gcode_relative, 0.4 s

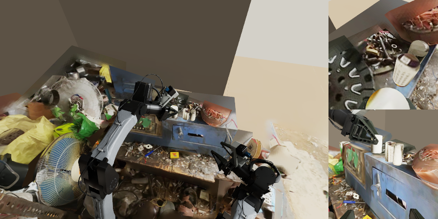R 246 -229 289, 80 60 4, 60 -80 4, 57. L 433 -59 325, 32 -80 -51, -92 -38 1, 36. Camera -102 -25 902, 68 1 -73, -2 -100 -3

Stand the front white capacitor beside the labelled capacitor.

T1 G91 G1 X0.0 Y0.0 Z0.0 A0.0 B0.0 C0.0 S58.3
T2 G91 G1 X0.1 Y-0.2 Z-0.3 A0.0 B0.0 C0.0 S0.0
